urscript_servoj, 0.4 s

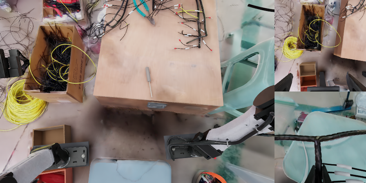R joints -44 116 121 -61 32 43, 295 -680 269, -2 -71 -70, -99 10 -8, 11. L joints 12 77 98 -84 7 10, 273 309 312, 47 -2 -88, 0 -100 3, 92. Camera 51 -15 731, 28 -5 -96, -7 -100 3
servoj([-0.7735, 2.0191, 2.1159, -1.0675, 0.5661, 0.7579]) # right
rq_move(225) # right
servoj([0.2074, 1.3389, 1.7095, -1.4745, 0.1306, 0.1810]) # left
rq_move(0) # left

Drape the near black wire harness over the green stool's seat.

servoj([-0.8382, 2.2586, 2.3634, -1.1573, 0.6018, 0.8444]) # right
rq_move(255) # right
